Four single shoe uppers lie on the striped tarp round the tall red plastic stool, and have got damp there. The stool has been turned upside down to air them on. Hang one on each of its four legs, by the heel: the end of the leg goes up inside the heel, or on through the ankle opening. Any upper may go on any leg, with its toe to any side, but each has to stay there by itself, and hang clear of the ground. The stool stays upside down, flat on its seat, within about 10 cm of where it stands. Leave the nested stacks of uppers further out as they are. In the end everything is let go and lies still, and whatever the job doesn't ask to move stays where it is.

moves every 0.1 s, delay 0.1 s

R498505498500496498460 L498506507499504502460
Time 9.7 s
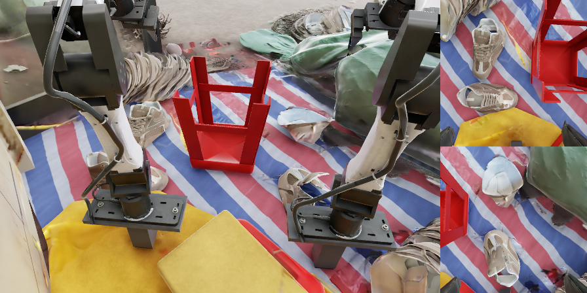C541 R591571415504588547599502489092 L456570429507587548599497490092

R497509495499491497460 L496512514499508504460
R495515492499485494475 L494520524498514507465
R492515490501480492493 L492526530497519510483
R492510492502482493500 L493521523497516508492
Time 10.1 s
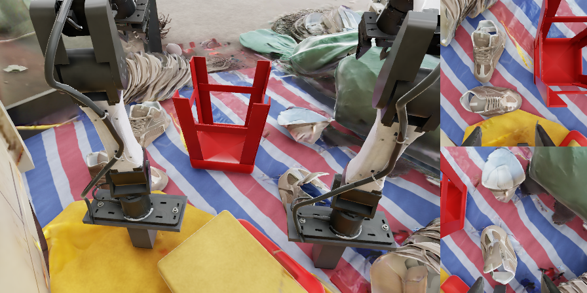C541 R590577413503590544600498499046 L455575436507589545598502480036

R491510491502481493500 L492522522497518509500
R491513492502479493500 L490522525499519510500
R491512492501481495500 L491520522499517508500
R490512493501479495500 L490525523498518509500
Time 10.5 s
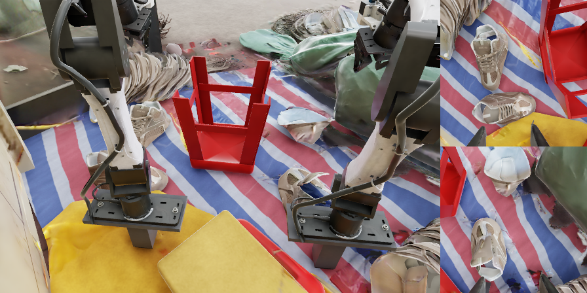C541 R589582410502590543598491516046 L453582443507591541593509464036

R489514493502477494500 L490525526498519510500
R489512493502480495500 L491522522499517508500
R489513492502479495500 L489525522498518509500
R489515492502478495500 L488525525499519510500
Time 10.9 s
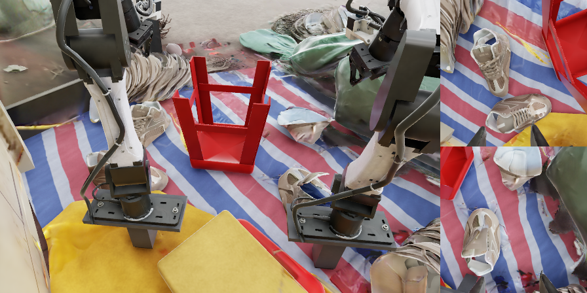C541 R587588407500591542593485533046 L451589451507592538585515449036

R489513493502480496500 L489522522499516509500
R489513493502479495500 L488524523498517510500
R489515493502478494500 L487523526499519511500
R490513494502480496500 L488518524500517509500
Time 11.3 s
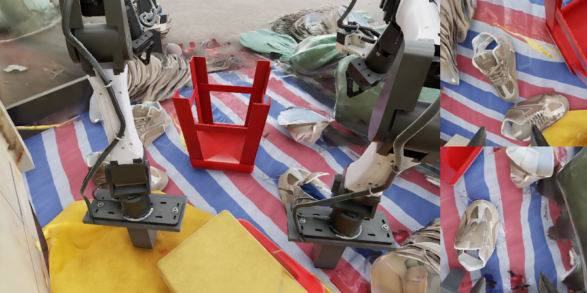C541 R585594404498591541584480550046 L449599458506594533573518435036

R489514493502479495500 L487518527501518510500
R488516493502477495500 L486517531503519511500
R489513493502480496500 L487513527503516509500
R488514493502478496500 L487518526501517510500
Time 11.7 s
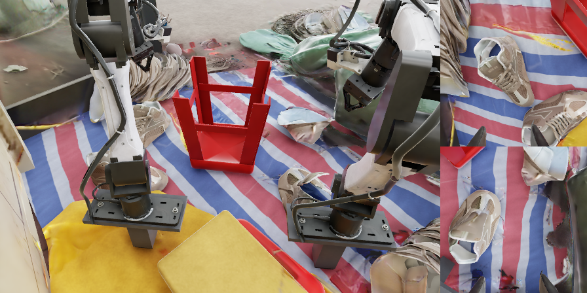C541 R584600401496592539573476564046 L447608465504595531559522423036

R487516493502476495500 L486519529501519511500
R488514493502479496500 L487515527502517509500
R488515493502478496500 L488519526501518510500
R488517492502477495500 L487520529502519511500
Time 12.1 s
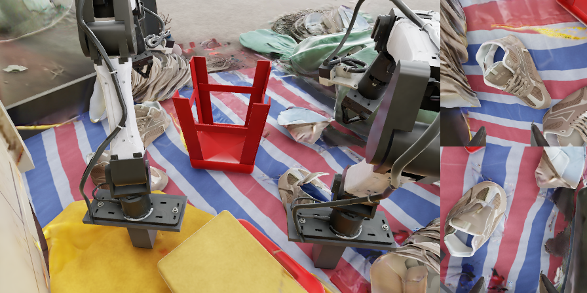C541 R582605398495593537558472576046 L445616472502596529544525414036

R489515494502480496500 L488516526502516509500
R489515493502478496500 L489521525500518510500
R489518493502477495500 L489522529501519510500
R489515493501479496500 L491517527502517509500
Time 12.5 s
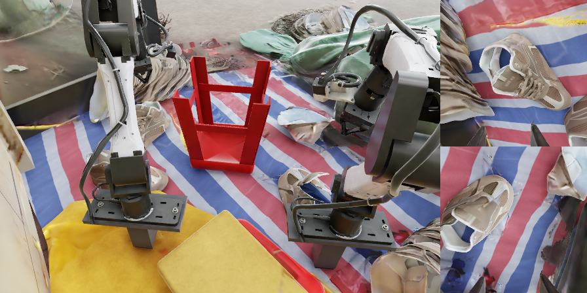C541 R581612395494593535541470586046 L442624480499596529526528408036

R489516493501478496500 L492521525501518510500
R490519493502477495500 L492523529501520511500
R490517493502480496500 L494518526502517509500
R490518492501478496500 L497523525500519510500
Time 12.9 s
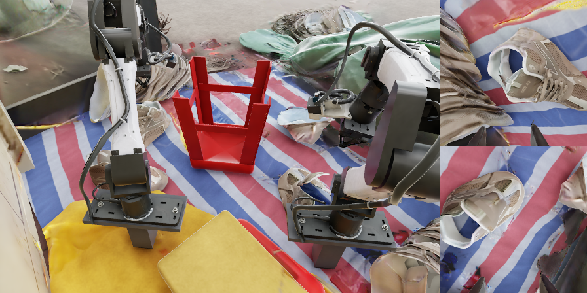C541 R579619392492594533523469592046 L440633487496596528508528404036

R490521491501476495500 L500524527501520511500
R491518492501480496500 L501518525502517509500
R491517492502481496500 L507519520500517509500
R492516494502482496500 L509516520500516509500
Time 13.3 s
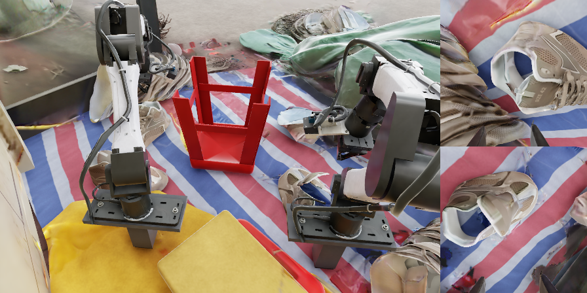C541 R577625389491595531504469595046 L440641492493596528491527404036

R492517493501483497500 L510514522501515509500
R494514495501485497500 L509514518501513507500
R495513497501488498500 L506512515501510506500
R495511499501490498500 L504509513502507505500
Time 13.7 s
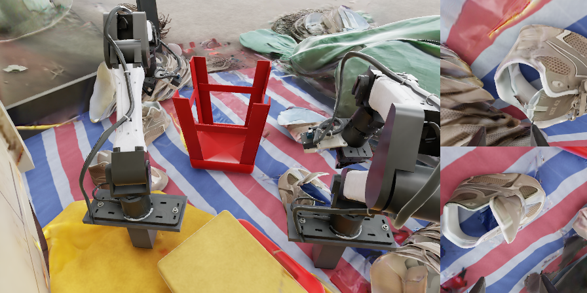C541 R576630387491595531490468594046 L443646496490596528478525406036

R495510499501492499500 L503507513502506504500
R495508499501494499500 L504507511501505503500
R496508499501495499500 L504508511501505503500
R496508500501495499500 L504508510501504503500
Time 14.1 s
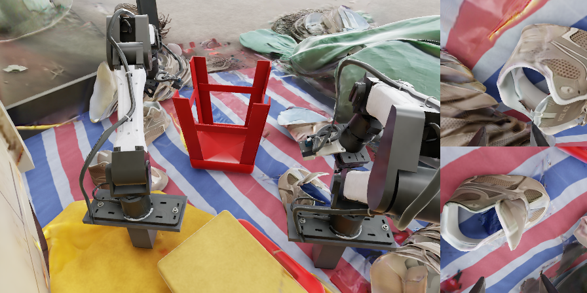C541 R575633387490595531485468594046 L443648498488595528474525407036

R497508500501495499500 L504508510501504502500
R497506500500496500500 L504504510502504502500
R498503500500497500500 L503502509502503502500
R498502500 L503500508502503501500
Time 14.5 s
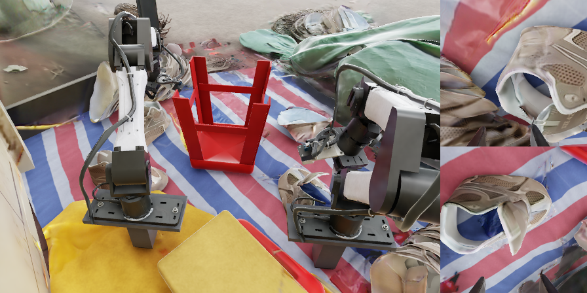C541 R575635387490595531483468593046 L443650498488595528472524407036

R498502500 L503500507502502501500
R497502500 L503500507502502501500
R498501500 L503500507502502501500
R498501499 L502501505
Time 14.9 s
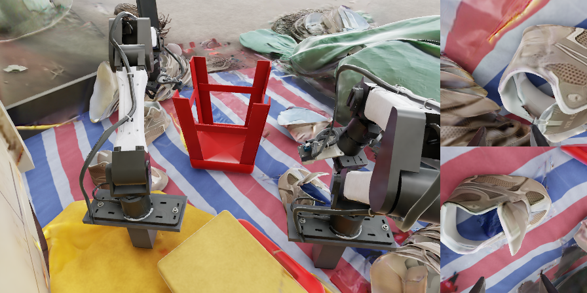C541 R575635387490595531482468593046 L444650499488595529471525408036

L501501503
hold
hold
hold
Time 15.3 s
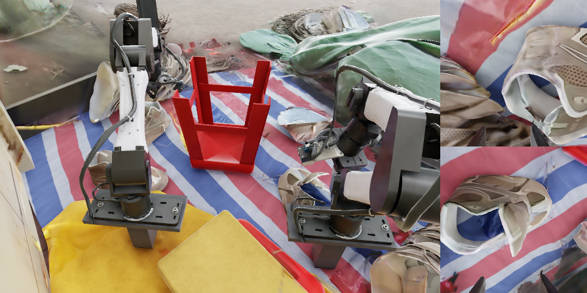C541 R575635386490595531481468593046 L444650500488595530470525408036

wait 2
L500511506
L500521512
L499532513
L498536510
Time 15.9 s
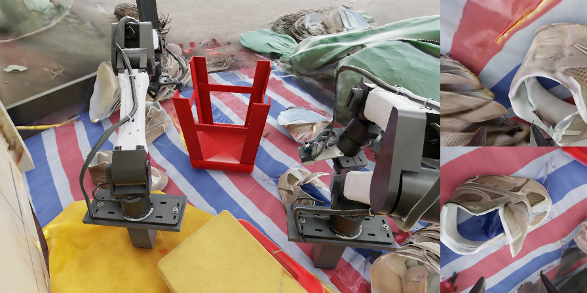C541 R575635386490595530481468593046 L444656504487594531470526408036

L497532508
L496526508
L496519507
L496515506
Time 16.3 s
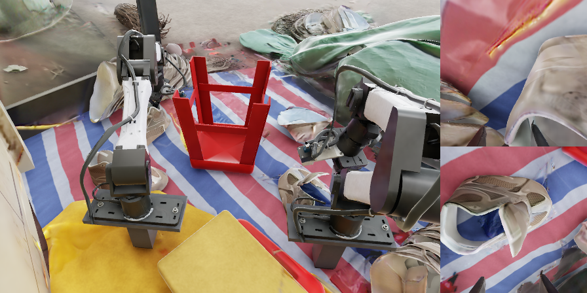C541 R575635386490595531481468593046 L444666506488595530469525408036

L496509503
L496504501
L496500500
L496499501
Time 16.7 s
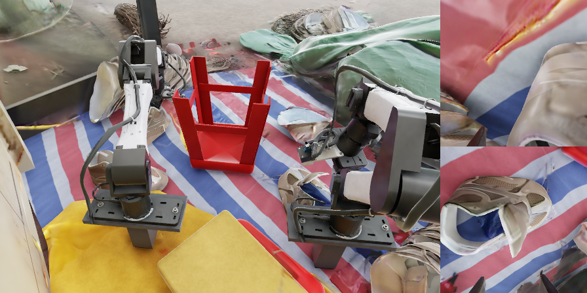C541 R574635387490595531481468593046 L444668507488595530469525408036

L497500500
hold
hold
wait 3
L499501499500499499464
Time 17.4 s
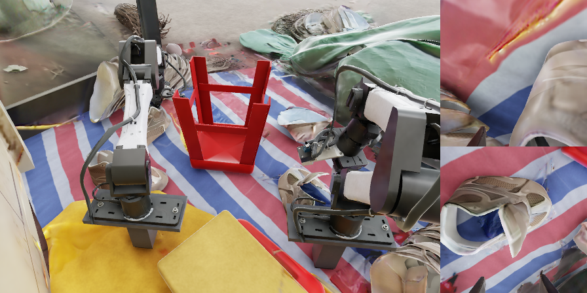C541 R574635387490595531481468593046 L444668508487594531469526408036

L500501499500499499464
L500501499500499499483
L500501499500499499485
L500501499500499499486
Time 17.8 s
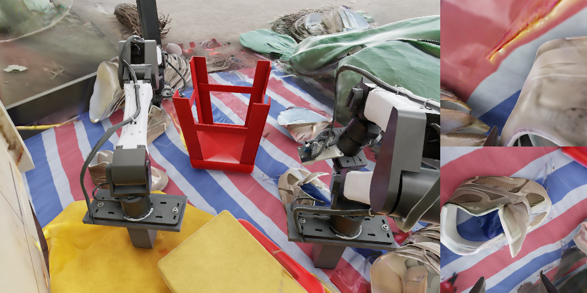C541 R574635387490595531481468593046 L444668508487594531468525409015

L500501499500499499486
L500491495
L499480492
L499468488
L499455488
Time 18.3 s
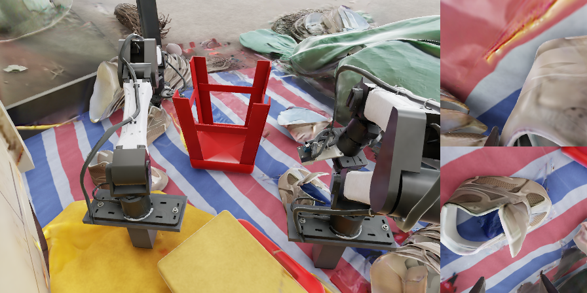C541 R574635387490595531481468593046 L444668505487595529468524408014

L498442490
L497432494504499500490
L495429495505499500490
L494430494505499501490
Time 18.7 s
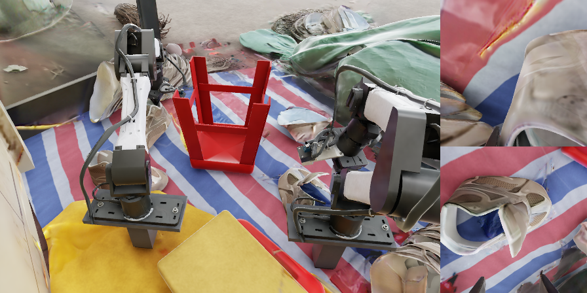C541 R574635387490595531481468593046 L444657501489596527469522408012

L494445496505499501490
L495461499504499501490
L496473499503500501490
L496478499
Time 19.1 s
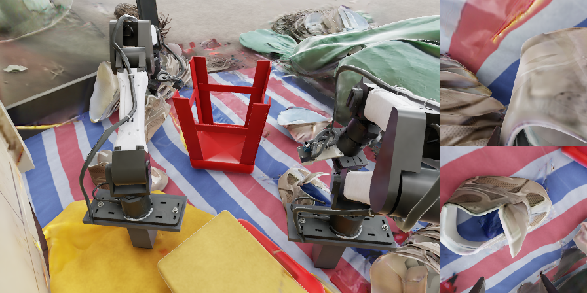C541 R574635387490595531481468593046 L444649500489595528470524408011

L496478499
L496477499
L497478500503500501490
L498481502503500501490
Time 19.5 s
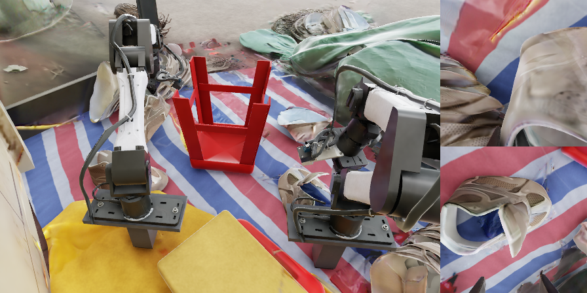C541 R574635387490595531481468593046 L443646500488595529470524408011

L499489502
hold
L499502500
L499502501
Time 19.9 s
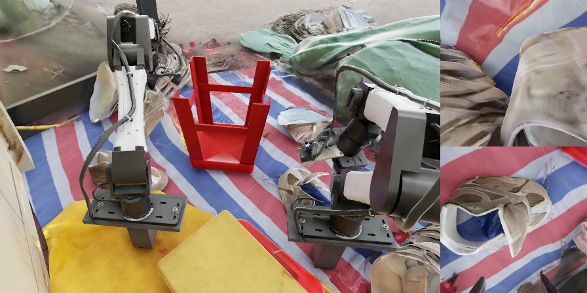C541 R574635387490595531481468593046 L443643500488595530470526408011

L499502501
L499502501
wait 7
L499489496502500497490
L498477491504500493490
L497459479507500489490
L499440471511501485490
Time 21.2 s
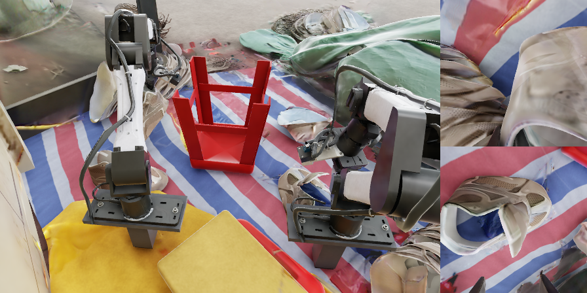C541 R574635387490595531481468593046 L441641497491595531472527408011

L502430465514501483490
L506431461514502482490
L509442456513502481490
L510451452511503481490
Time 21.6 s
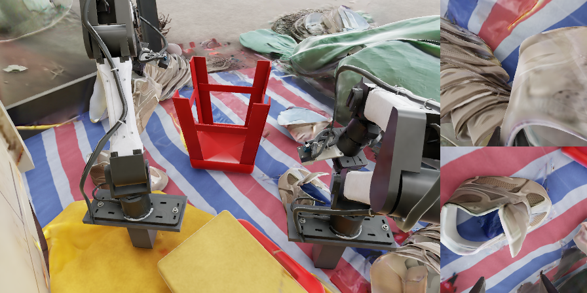C541 R574635387490595531481468593046 L438618485504589545480545413011

L511455449511503481490
L511455449513504482490
L513455448514504482490
L514456447515504482490
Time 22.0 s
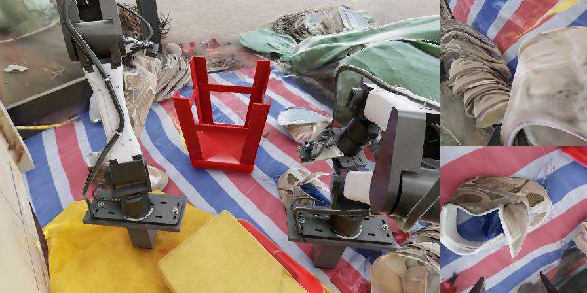C541 R574635387490595531481468593046 L437603467516581556489558419011

L517459446516504482490
L519462445516505481490
L523469451516506482490
L525475457515507483490
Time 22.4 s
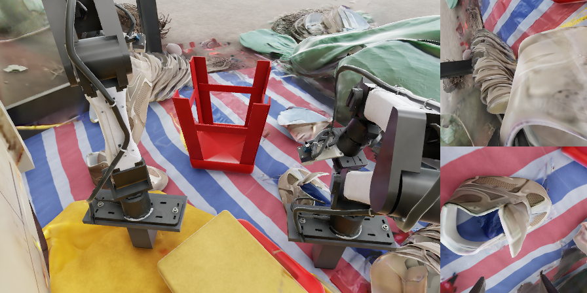C541 R574635387490595531481468593046 L437588449525567570499572431011

L527481461513507484490
L529485463516509484490
L533488464518510484490
L529493476514510487490
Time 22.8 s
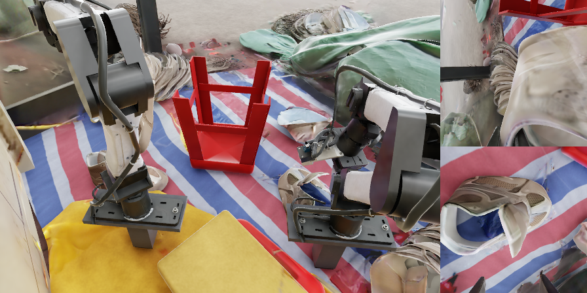C541 R574635387490595531481468593046 L442583436533551579506583444011

L530497482516512488490
L529503485517514489490
L526507486511512489490
L526506488512513490490
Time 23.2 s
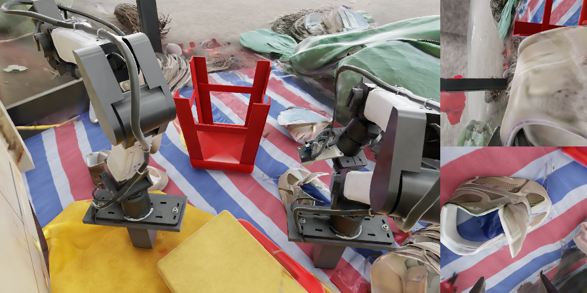C541 R574635387490595531481468593046 L448583432542536583506591458011

L523507491514514492490
L522510490511513491490
L520511491508512491490
L518509491507511492491
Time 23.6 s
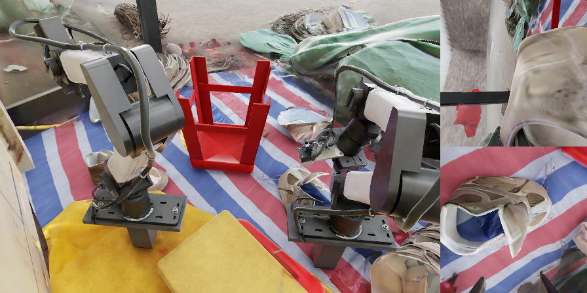C541 R574635387490595531481468593046 L452584431550522584501597474011

L517510492506511492491
L516510492505511492490
L514509493501509492491
L513510493500509492491
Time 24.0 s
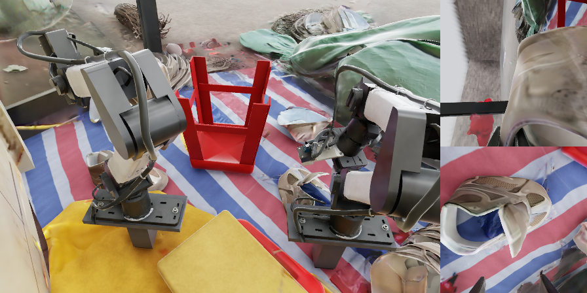C541 R574635387490595531481468593046 L454585430556514582500599484011

L512511494502509493491
L511512494501508493491
L511512494497507491491
L509509495495505492491
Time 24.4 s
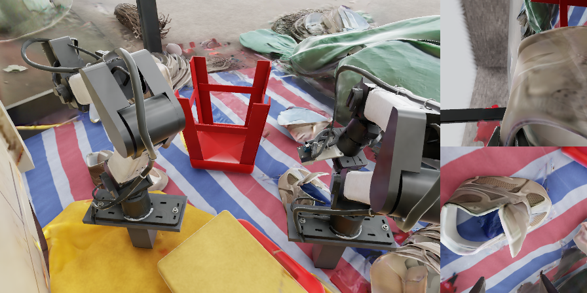C541 R574635387490595531481468593046 L456586429560509580498600490011

L507508496495504493491
L507508496496504493491
L506507497496504494491
L506507497496504494491
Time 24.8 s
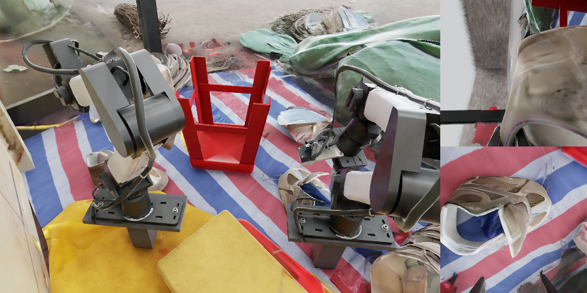C541 R574635387490595531481468593046 L456587429561508579501599489010

L504504498498503497491
L503502498
L502502499
hold
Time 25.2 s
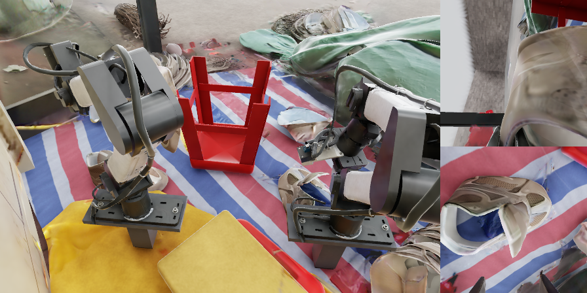C541 R574635387490595531481468593046 L457588428563508577504599487010

hold
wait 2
L507509500499499500491
L514518500
L519524501497498501491
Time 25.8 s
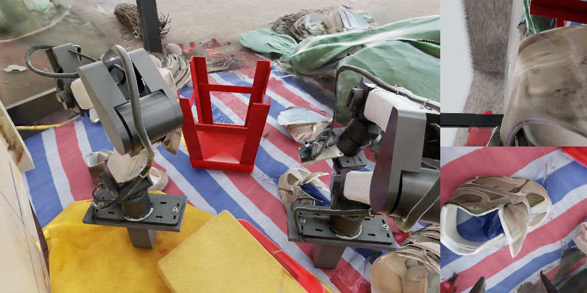C541 R574635387490595531481468593046 L460591428564508576503599487010

L517522502496497500491
L510515504498496501491
L506511507499495501491
L506509509499495501491
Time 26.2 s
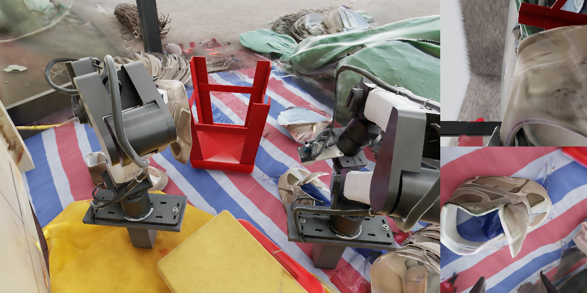C541 R574635387490595531481468593046 L466597427565510575502599485010

L505509509499496500491
L501507508499496500491
L500506508498496500491
L501505508499496500491
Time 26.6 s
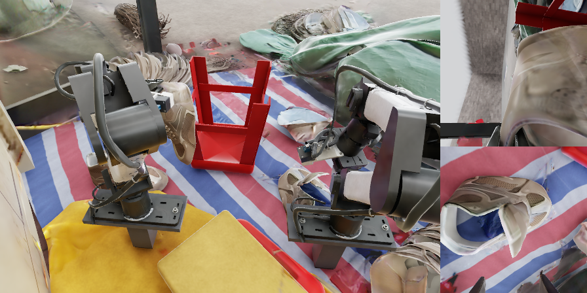C541 R574635387490595531481468593046 L468600429564511576503599483010

L502504508500497501491
L502505508500497500491
L502506508500497500491
L501504507500496500491
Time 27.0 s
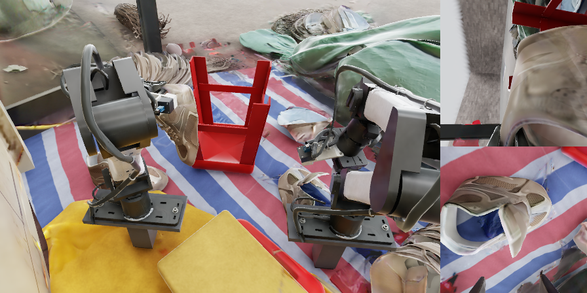C541 R574635387490595531481468593046 L470602430564511576502599484010

L499503505499496500491
L497500504500497501491
L497499504501497501491
L497499504501497501491
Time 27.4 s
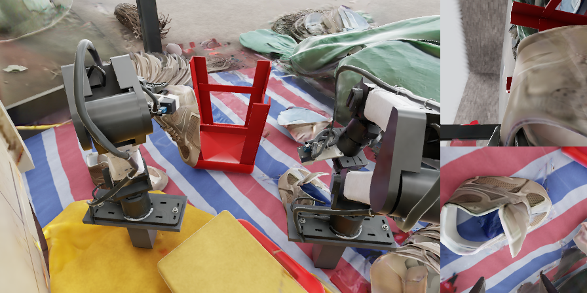C541 R574635387490595531481468593046 L470603431564511576503599483010

L497499504501497501491
L497499503
L497499503
L497499502
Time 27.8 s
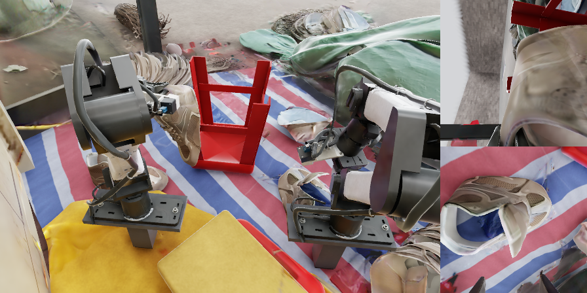C541 R574635387490595531481468593046 L470603431564511576503599484010

L498500502
L498500502
L498500501
L498501501
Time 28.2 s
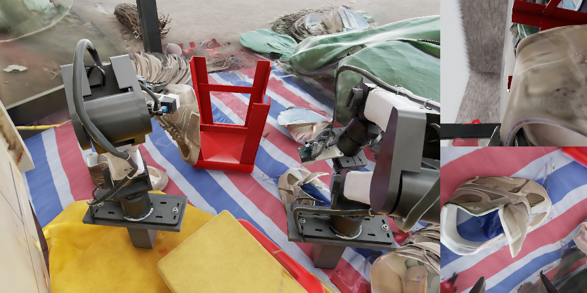C541 R574635387490595531481468593046 L470602431563511577503599484010

hold
hold
L499500501500499500526
L499500501500499500526
L500500500499500500518
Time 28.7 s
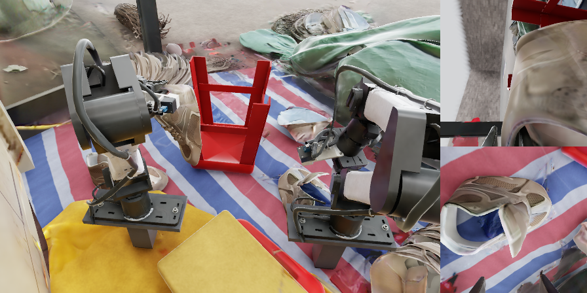C541 R574635387490595531481468593046 L469603432560511579502599484035

L503500497
L504499497500503500500
L504497497501503500500
L503504498501503500500
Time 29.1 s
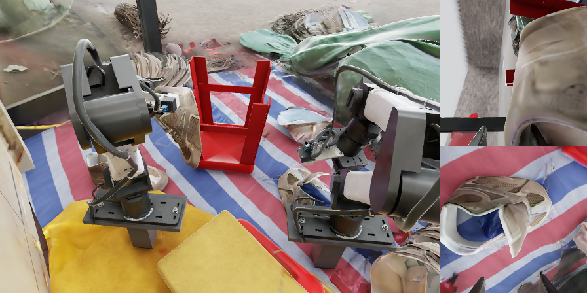C541 R574635387490595531481468593046 L469603432560512579503598483035

L501511500
L491514492
L482514483498502499500
L477504480500502500500
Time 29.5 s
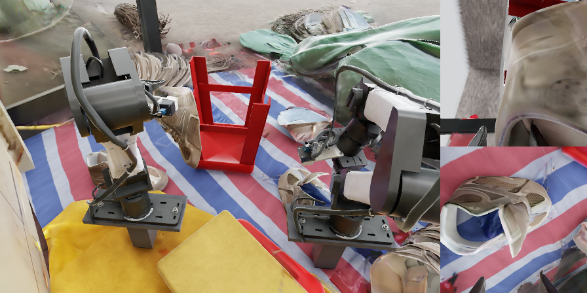C541 R574635387490595531481468593046 L465607431560512579505598481035

L480495481502504502500
L486481494503503505500
L488465507507503509500
L491454520502500512500
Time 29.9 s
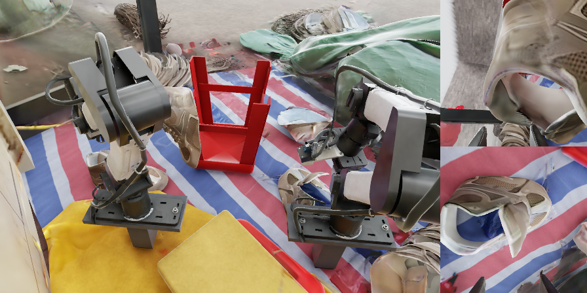C541 R574635387490595531481468593046 L460606428561516578507597475035

L493451528496498512500
L506453536492497517510
L517460541489497519510
L524480536487496517505
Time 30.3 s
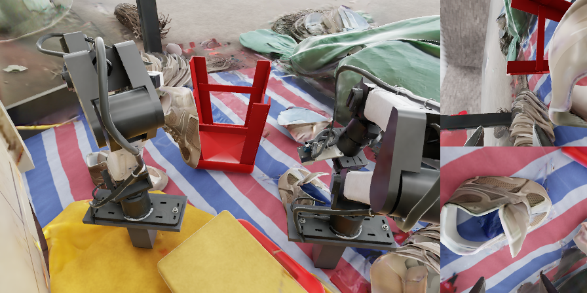C541 R574635387490595531481468593046 L464590436561531573496593464045

L524494531488494515500
L526502525487493512500
L515502519490492508500
L516501517491492507500
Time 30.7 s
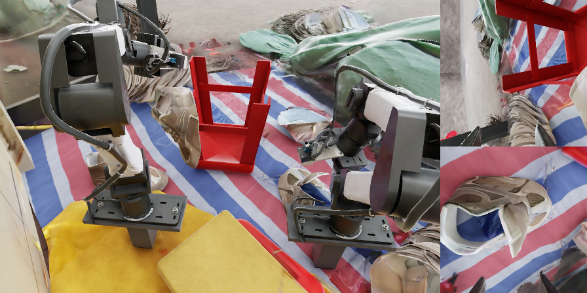C541 R574635386490595531481468593046 L476589444556548567482587453045

L522503515491493506500
L532504516490495506500
L521502514493495504500
L521503514493494504500
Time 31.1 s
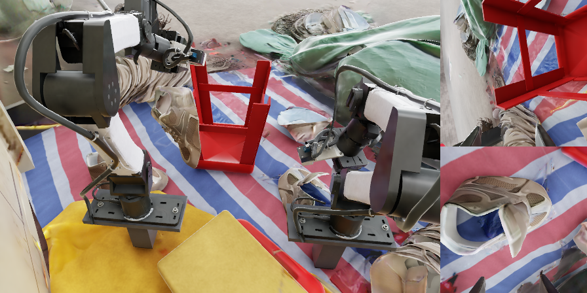C541 R574635386490595531481468593046 L486592446552558562477580445045

L526504513493495505500
L536505514492496505500
L524503512494495504500
L523504512494495504500
